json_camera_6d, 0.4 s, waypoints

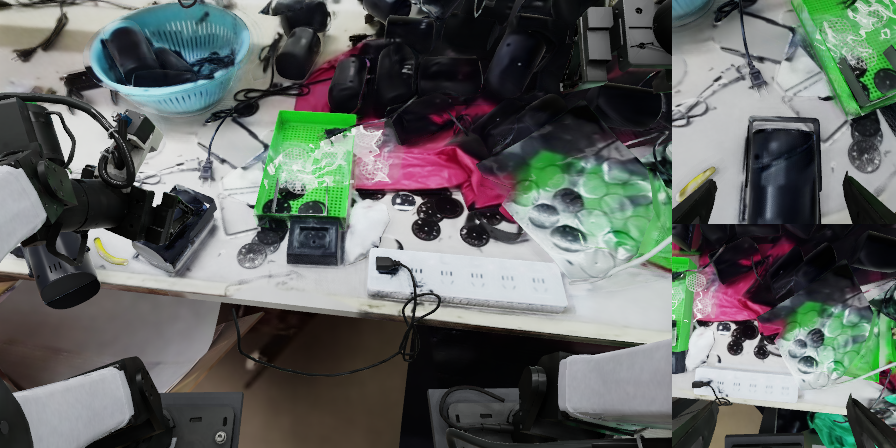R 285 -144 431, 1 15 99, 100 0 -1, 92. L -249 -29 595, 29 -6 96, 91 32 -25, 88. Camera 565, 0 -59 -81
{"right": {"position": [0.285, -0.144, 0.431], "rotation": [0.006, -0.989, 0.147, 1.000, 0.004, -0.010], "gripper": 0.092}, "left": {"position": [-0.249, -0.029, 0.595], "rotation": [0.285, -0.947, -0.148, 0.914, 0.315, -0.254], "gripper": 0.088}}

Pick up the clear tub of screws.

{"right": {"position": [0.284, -0.144, 0.431], "rotation": [0.005, -0.989, 0.146, 1.000, 0.003, -0.010], "gripper": 0.092}, "left": {"position": [-0.313, -0.057, 0.585], "rotation": [0.141, -0.986, -0.087, 0.978, 0.153, -0.140], "gripper": 0.076}}
